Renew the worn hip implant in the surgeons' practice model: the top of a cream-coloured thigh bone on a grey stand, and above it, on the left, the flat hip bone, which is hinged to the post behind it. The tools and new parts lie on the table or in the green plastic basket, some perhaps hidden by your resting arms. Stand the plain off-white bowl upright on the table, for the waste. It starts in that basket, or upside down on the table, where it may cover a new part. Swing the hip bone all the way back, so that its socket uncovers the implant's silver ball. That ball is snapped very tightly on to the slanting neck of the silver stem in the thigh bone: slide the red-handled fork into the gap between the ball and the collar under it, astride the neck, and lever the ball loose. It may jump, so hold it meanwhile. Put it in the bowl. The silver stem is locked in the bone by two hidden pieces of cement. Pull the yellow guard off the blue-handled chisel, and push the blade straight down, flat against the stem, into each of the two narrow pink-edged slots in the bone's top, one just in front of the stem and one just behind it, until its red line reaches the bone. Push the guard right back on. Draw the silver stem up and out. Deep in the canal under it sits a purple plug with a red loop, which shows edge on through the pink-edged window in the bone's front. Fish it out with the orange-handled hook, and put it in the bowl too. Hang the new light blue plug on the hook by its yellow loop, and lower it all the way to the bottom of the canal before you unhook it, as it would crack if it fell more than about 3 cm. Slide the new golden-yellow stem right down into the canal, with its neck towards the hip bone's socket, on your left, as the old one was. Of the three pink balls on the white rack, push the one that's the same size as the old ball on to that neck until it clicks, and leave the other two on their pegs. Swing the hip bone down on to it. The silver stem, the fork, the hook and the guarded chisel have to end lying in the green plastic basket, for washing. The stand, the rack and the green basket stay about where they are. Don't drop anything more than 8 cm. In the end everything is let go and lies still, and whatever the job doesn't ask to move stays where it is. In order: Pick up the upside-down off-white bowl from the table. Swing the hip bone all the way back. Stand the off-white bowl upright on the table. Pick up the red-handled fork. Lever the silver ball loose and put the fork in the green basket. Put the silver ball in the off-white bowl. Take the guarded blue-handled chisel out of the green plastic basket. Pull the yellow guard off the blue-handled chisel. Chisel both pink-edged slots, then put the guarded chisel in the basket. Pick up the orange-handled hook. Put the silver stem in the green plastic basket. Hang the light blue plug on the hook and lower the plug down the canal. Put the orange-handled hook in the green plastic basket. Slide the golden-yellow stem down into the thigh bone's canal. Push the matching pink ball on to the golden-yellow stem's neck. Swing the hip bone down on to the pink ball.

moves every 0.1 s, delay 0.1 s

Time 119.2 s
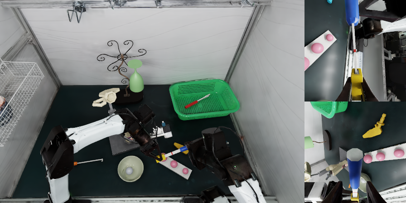C549 R537669334465573559532569435041 L509677325564557448508428431016

R495510509
R495509506499499501500
R496509504
R496509503
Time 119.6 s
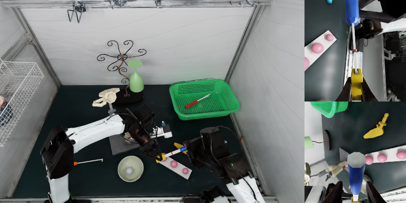C549 R537670335464572559533569435041 L509677325564557448508428431016

R497508503
R497506503
R497505503
R497506503
R497506503
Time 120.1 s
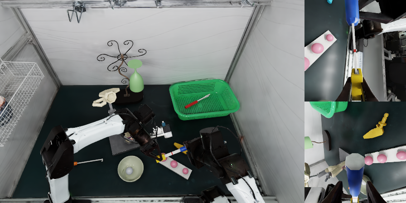C549 R537671335464573559533569435041 L509677325564557448507428431016

R497505502
R498503501
hold
hold
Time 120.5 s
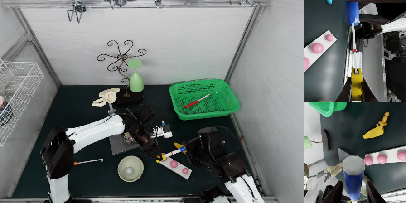C549 R536672336464573558533568435041 L509677325564557448507428431016

hold
hold
R500500500499500500460
R500500500499500499460
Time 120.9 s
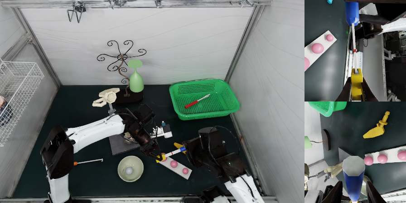C549 R536672336464573558533568435030 L509677325564557448507428431016

R501500500499500499482
R501499500500500499484
R500499500500500500484
R500499500500500500484
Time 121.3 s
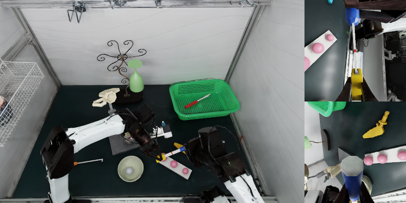C549 R536673336464573558533568434018 L509678325563557448508428431016

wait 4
R503499501500501499490 L498500499499500501490
R506498503501503498490 L496501498499500503490
R509498504502504497490 L493503497497500504490
R511498505502505496490 L491505496497500506490
R511498505502505496490 L492505496497500506490
R514498506503507495490 L489507495496499507490
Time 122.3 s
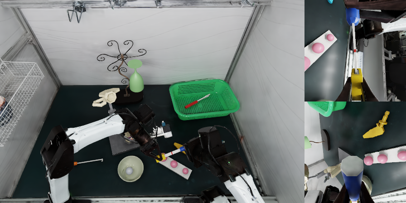C549 R536673336464573558533568434018 L509677325563557448508428431016

R517498508504508494490 L487508493495499508490
R517498508504509493490 L486509493494499509490
R518498508504509493490 L486510493494499509490
R519498509504509493490 L485510492494499510490
R518498509504509493490 L485510492494499510490
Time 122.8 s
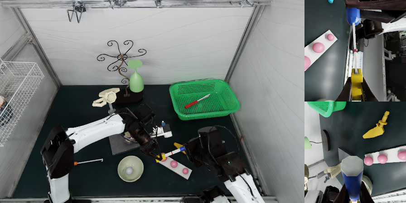C549 R536673336464573558532568434018 L509677325563557448509428431016

R518498508504509493490 L485510492494499509490
R518498508504508493490 L486510492494499509490
R517498508504508493490 L486510492494499509490
R517498508504508493490 L486510492494499509490
R517498508504508493490 L486510492494499509490
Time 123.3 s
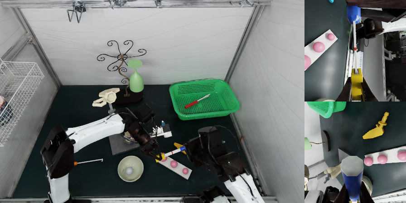C549 R536673337465573559532568434018 L508678325563558448510428431016

R515498507503507494490 L487509491494500508490
R512498506503506495490 L490507490494500507490
R505497503502502498490 L495503492496501503490
R494497500501497502490 L501500498
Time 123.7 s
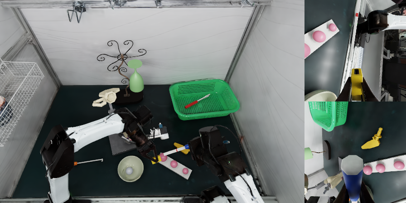C549 R543673339478574564531567433018 L504680323558560445518425436016

R490497498500495504490 L505498501501501497490
R490497498500495504490 L505497502502500497490
R491497498500496504490 L505497502502500497490
R492498498500496503490 L505497502502500497490
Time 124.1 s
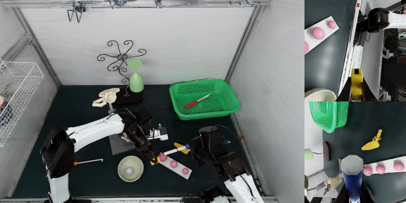C549 R542673339477574564531567433018 L504681323558560445518425436016

R495499499500498502490 L504498501
R497499499 L503498500
L501498499
hold
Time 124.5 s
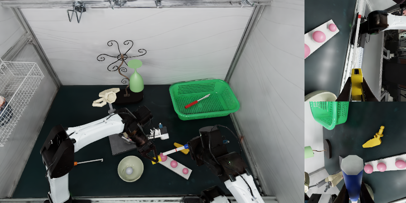C549 R541672339474573563531568434018 L505680324559560446516425435016

hold
hold
hold
R496501497499495502490 L501497502503501496490
R492501495498489504490 L502495504506502492490
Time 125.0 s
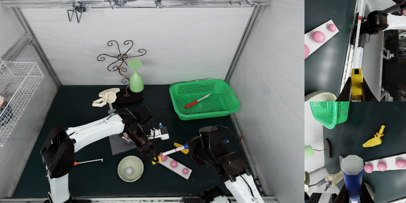C549 R540672338473573563532568434018 L505680324559560446516425435016

R494500495497488505490 L501493509512500487490
R498500495497489505490 L499489513517499483490
R501502497496494503490 L493487518522496481490
R503504499496498502490 L491488522525493481490
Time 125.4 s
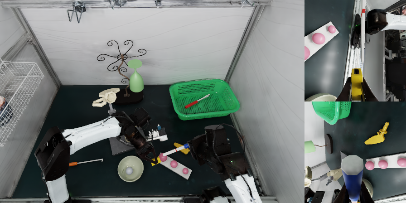C549 R541671339466571561532570436018 L504681323564558449510429431016

R501502503499500498490 L486493528527490481490
R500499508503502496490 L484497532527488482490
R493491515509501491490 L483499535527487483490
R487484522514500489490 L483499537528487483490
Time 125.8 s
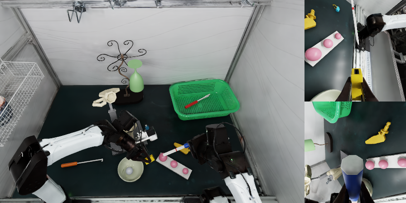C549 R540670339465571561535570438018 L497681325576555465505442419016

R479480525517498487490 L481499538528487483490
R477478528519498486490 L480498539529487484490
R487483523514502490490 L488495533524490487490
R487482523515502490490 L487494534524491487490
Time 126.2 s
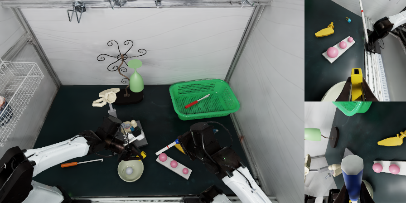C549 R528665343465565567552573456018 L488685331586549486509458410016

R484480523516500489490 L482496535526491487490
R485484518513499490490 L483497530522491489490
R482481520515497490490 L479496530523492489490
R481480521517497488490 L477494533526492487490
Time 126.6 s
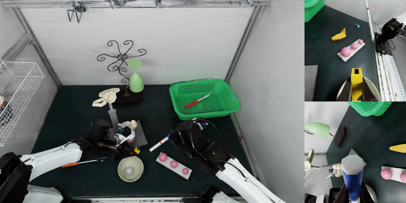C549 R521662348468560573559573466018 L482687337590543499513470405016

R483483517515497490490 L479494530523493489490
R481483517514497490490 L477496529522493490490
R482483518514497489490 L476495529523494490490
R481484517513496489490 L474498527521494491490
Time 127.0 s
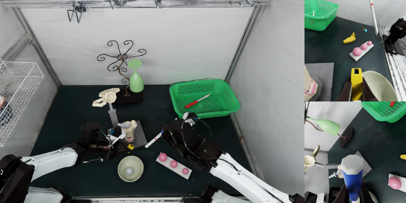C549 R513658351467554578568570480018 L473690343593534513519483403016

R480485517514496490490 L470502529520494493490
R481485517514497490490 L470502529520495493490
R479484516514497490490 L469503529520494494490
R478483518515496489490 L467503528520494494490
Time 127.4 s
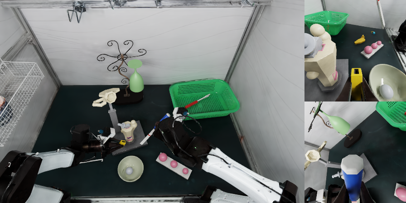C549 R505655354466548581575565493018 L463694351593526524527492404016

R478482518516496489490 L466501528522495494490
R480482518515496489490 L467499527521496495490
R476479520517495488490 L470497524521497496490
R472475522520494487490 L473495521520498496490
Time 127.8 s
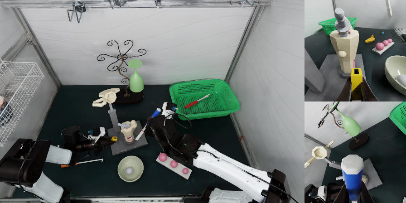C549 R497651358464541584582557507018 L452697358593518532533502405016

R468473523522493486490 L480495517516498498490
R467474523522493486490 L487496513512498499490
R478479517517496490490 L493493510510499500490
R481483515515497492490 L495495509508498501490
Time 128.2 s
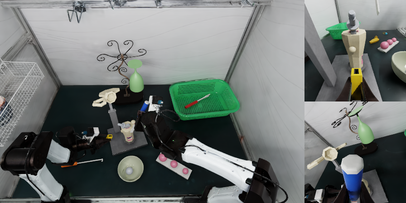C549 R488647363460531586586545523018 L448697360593513534533508406016

R482487514514497493490 L495497509506498501490
R484498512511498494490 L495498509505497501490
R488507509507499496490 L495499509505497501490
R494510506504500498490 L495499510505497501490
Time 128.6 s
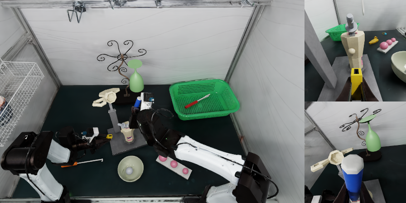C549 R481644366458523588587536533018 L448696360593512534532511406016

R498515505 L495500509504497501490
R499520504 L497499507503498501490
R499523504500501497490 L498499505
R500520504499502497490 L499500503
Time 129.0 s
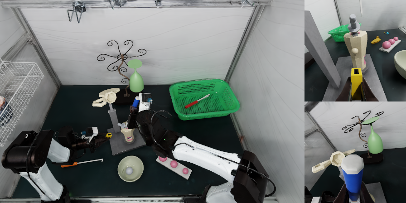C549 R480645367457521588587536534018 L447696362593511535533514407016

R500518506499502497490 L499501502
R500517508499502498490
R501516507499502498490
R501515508499502498490
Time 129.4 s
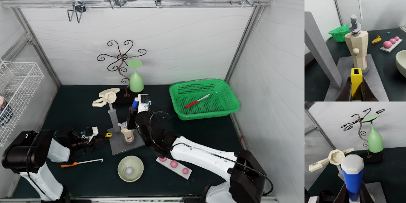C549 R479647367457521588587535534018 L447696362593511536534515407016

R501514508499502498490
R501513507
R502512506
R503509505
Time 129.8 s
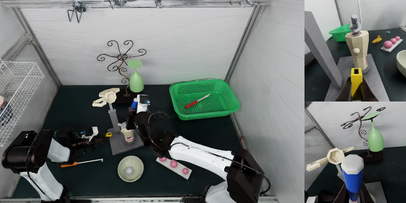C549 R479649368457522588587535534018 L447696362593511536534515407016

R503508505
R503508505
R503508505
R503508503
R502506501
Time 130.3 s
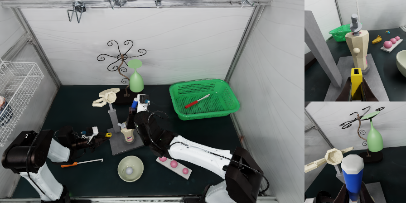C549 R479650369458522588588535533018 L447696362593511536534515407016

R501504500
R501502500
hold
hold
hold
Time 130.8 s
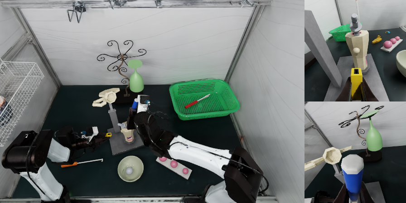C549 R479651369459523588588534532018 L447696362593512536534514407016

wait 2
R498499500502499500490
R497497501503497501490
R497500501503497501490
R498502501502497501490
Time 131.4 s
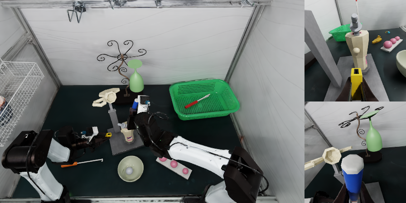C549 R480651370459521589588534533018 L447696362593512536534514407016

R497503500
R497503500
R496503500
R496504500
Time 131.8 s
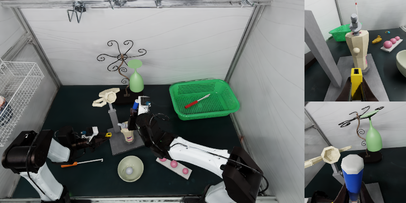C549 R480653370458520588588533534018 L447696362593512536534514407016

R497505500
R498505500
R500503501
R502502502
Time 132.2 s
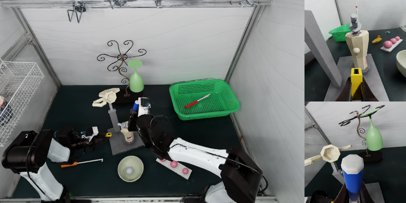C549 R480654370457520588587534535018 L447696362593512536534514407016

R503502502500499497490
R504502501501500494490
R500502500502501490490
R497502499503502486490
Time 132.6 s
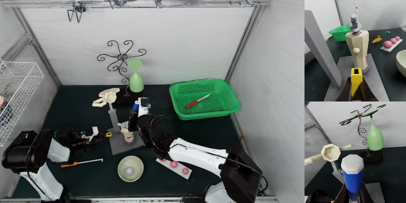C549 R479654370456520588587533536018 L447696362593512536534514407016

R494502498504502483490
R493503498505503481490
R492503498505504480490
R491503498505504480490
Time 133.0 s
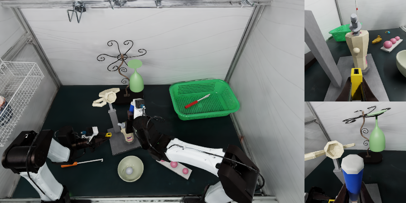C549 R475655368458520588590520539018 L447696362593512536534514407016

R490502498505504482490
R489501498505503484490
R490505498504502488490
R490508498503502492490
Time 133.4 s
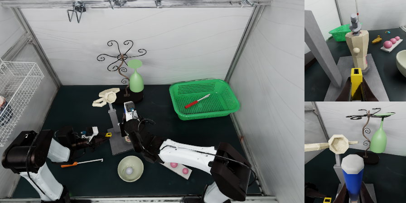C549 R472657367461522590592506539018 L447696362593512536534514407016

R494512499501501495490
R496512499500501497490
R498508499
R499510498499500498490
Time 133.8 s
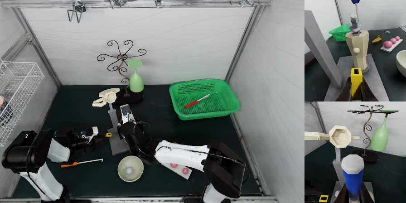C549 R470661366463523590593500538018 L447696362593512536534514407016

R499513498499500497490
R499511498499500497490
R499513498498500496490
R500515498497500495490
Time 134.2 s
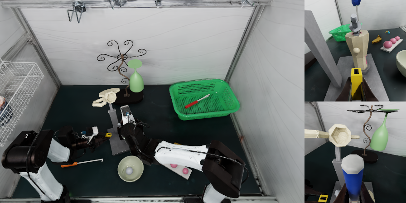C549 R470662366463523590593500538018 L447696362593512536534514407016

R499515498498500495490
R499515498498500496490
R499517498498499496490
R500519498497499496490
R498517499498499497490
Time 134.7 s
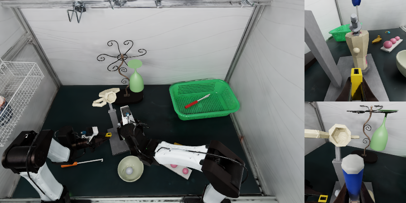C549 R470662366464522591593499537018 L447696362593512536534514407016

R497516499498499499490
R497518499
R496520499
R496520499498499498490
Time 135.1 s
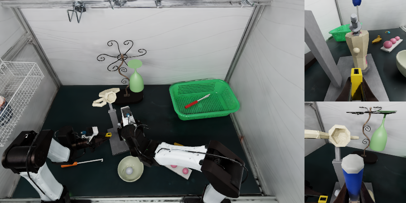C549 R470662366464520591593500537018 L447696362593512536534514407016

R496520499497498498490
R496520499497498497490
R496520499496498497490
R496520499496498496490
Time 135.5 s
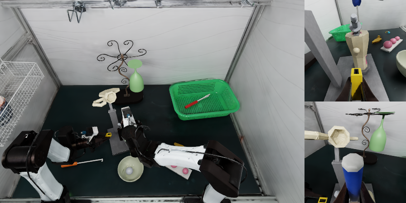C549 R470662366465518592593501536018 L447696362593512536534514407016

R496520499496498496490
R496520498496498496490
R496520498496497496490
R496520498496497496490
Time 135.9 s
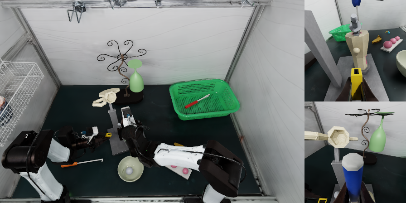C549 R470662366465518592594501535018 L447696362593512536534514407016

R496520498495497496490
R496520498495497496490
R496519498495497496490
R496519498495497496490
R496519498495497496490
R498522498494498493490
R499525498493498491490
R499525498492499490490
R500525498491499488490
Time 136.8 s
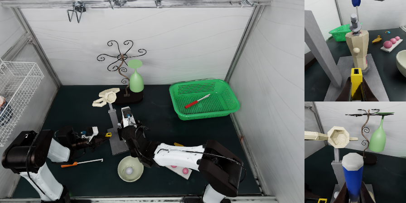C549 R470662366465518592594501535018 L447696362593512536534514407016

R499523498491499489490
R499521498492499490490
R500520498492499491490
R500520497493499492490
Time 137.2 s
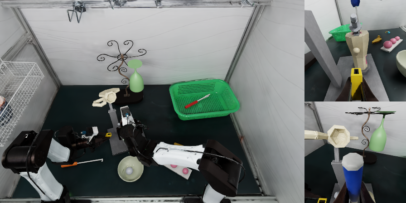C549 R470662367466520592594500535018 L447696362593512536534514407016

R500518498494499493490
R499517498495499495490
R499516499496499497490
R498515499498500499490
R499517499497500498490
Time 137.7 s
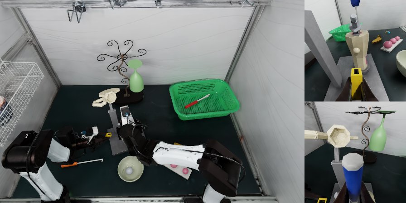C549 R470662367466520592594500535018 L447696362593512536534514407016

R499520499497499498490
R499519500496499497490
R499519500496499497490
R498519500496499496490
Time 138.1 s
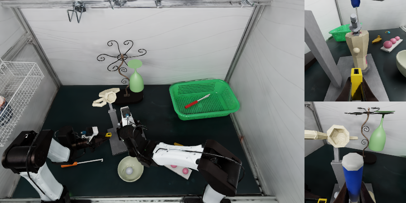C549 R470662367467519592594500534018 L447696362593512536534514407016

R498519500496499496490
R498519500496499496490
R498519500496498496490
R498519500496498496490
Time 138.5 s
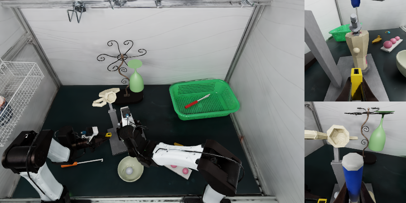C549 R470662367467519592594500534018 L447696362593512536534514407016

R498519500496498496490
R498519500496498496490
R498519500496498496490
R498519500496498496490
R498519500496498496490
R498518500496498496490
R500519500496499495490
R501519500496499494490
R501519499496499493490
R502520499496499493490
R502520499496499493490
R502520499496499493490
